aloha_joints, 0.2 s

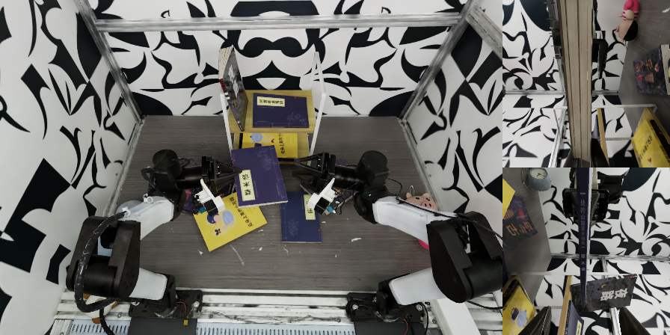R joints 17 85 37 49 -61 -90, 304 -61 250, 22 98 1, -2 -1 100, 56. L joints -7 82 35 48 76 89, 292 105 246, 13 -99 0, 1 0 -100, 6. Camera -122 45 873, 57 3 -82, 2 -100 -2
[-0.127, 1.431, 0.615, 0.844, 1.327, 1.561, 0.07, 0.293, 1.479, 0.643, 0.856, -1.059, -1.573, 0.61]

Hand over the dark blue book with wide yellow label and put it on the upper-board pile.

[-0.127, 1.432, 0.615, 0.844, 1.327, 1.561, 0.00, 0.316, 1.508, 0.666, 0.861, -1.066, -1.573, 0.62]
